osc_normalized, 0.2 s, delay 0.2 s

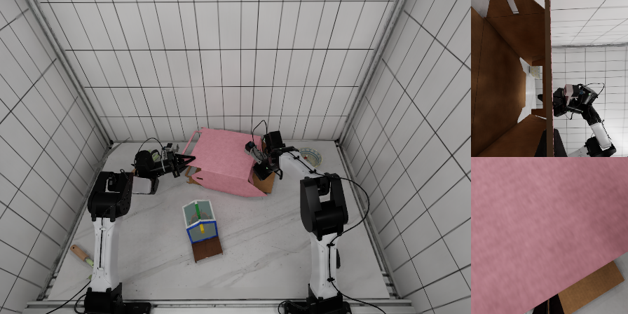R 497 -146 90, 40 36 -84, 71 -71 3, 0. L 532 123 123, 32 -95 0, 0 0 100, 3. Camera -130 -64 898, 66 1 -75, 0 -100 -1

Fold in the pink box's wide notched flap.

[0.000, 0.002, -0.004, 0.000, 0.000, 0.000, 1.00, 0.000, 0.000, 0.000, 0.000, 0.000, 0.000, 1.00]
